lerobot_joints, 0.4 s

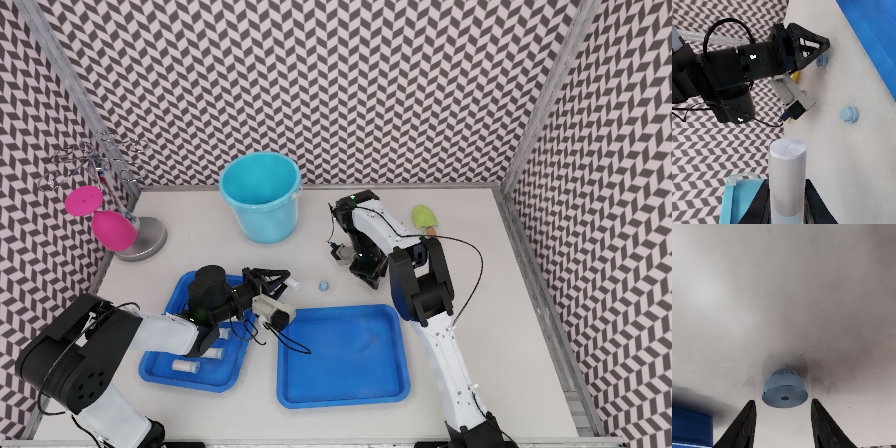R joints 24 145 127 -87 11 -34, 401 -158 21, -16 -28 -95, 86 -50 0, 40. L joints -24 96 29 52 27 89, 345 64 121, 59 -77 -24, -27 9 -96, 22. Camera -124 -63 881, 64 1 -77, 0 -100 -1
{"right_j1.pos": 24.2, "right_j2.pos": 144.7, "right_j3.pos": 127.3, "right_j4.pos": -87.4, "right_j5.pos": 10.9, "right_j6.pos": -33.9, "right_grip.pos": 43, "left_j1.pos": -24.3, "left_j2.pos": 95.5, "left_j3.pos": 28.7, "left_j4.pos": 51.8, "left_j5.pos": 26.7, "left_j6.pos": 89.2, "left_grip.pos": 24}

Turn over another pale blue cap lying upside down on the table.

{"right_j1.pos": 24.6, "right_j2.pos": 144.5, "right_j3.pos": 127.0, "right_j4.pos": -88.0, "right_j5.pos": 10.9, "right_j6.pos": -33.4, "right_grip.pos": 43, "left_j1.pos": -24.3, "left_j2.pos": 95.5, "left_j3.pos": 28.7, "left_j4.pos": 51.8, "left_j5.pos": 26.7, "left_j6.pos": 89.2, "left_grip.pos": 18}
